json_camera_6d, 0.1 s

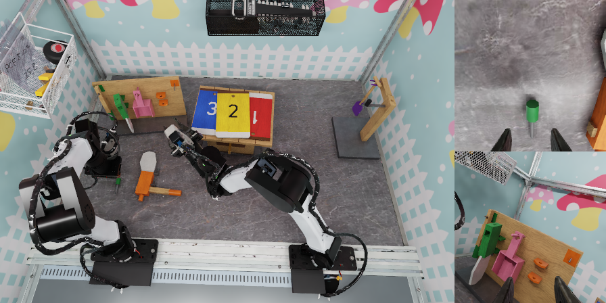R -172 -82 856, -63 -76 15, 76 -65 -5, 37. L -388 78 945, 0 40 92, 100 3 -1, 35. Camera 922, 0 -48 -87
{"right": {"position": [-0.172, -0.082, 0.856], "rotation": [-0.131, -0.083, -0.988, 0.763, -0.645, -0.047], "gripper": 0.037}, "left": {"position": [-0.388, 0.078, 0.945], "rotation": [0.035, -0.916, 0.399, 0.999, 0.033, -0.012], "gripper": 0.035}}

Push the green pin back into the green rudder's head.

{"right": {"position": [-0.172, -0.082, 0.856], "rotation": [-0.134, -0.084, -0.987, 0.762, -0.646, -0.048], "gripper": 0.037}, "left": {"position": [-0.388, 0.086, 0.953], "rotation": [0.042, -0.913, 0.406, 0.999, 0.039, -0.016], "gripper": 0.036}}
